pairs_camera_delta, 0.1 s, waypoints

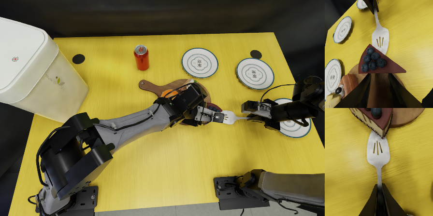R 353 41 594, -39 23 89, 20 -93 32, 11. L 164 20 607, 67 9 74, -19 98 6, 40. Camera 612, 3 -35 -93

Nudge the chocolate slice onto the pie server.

R: position x=+0 y=+0 z=+0 rotation rx=-0.4 ry=-0.1 rz=-0.1 grip=-11 | L: position x=+18 y=+2 z=-1 rotation rx=+0.2 ry=+1.1 rz=+0.0 grip=-1
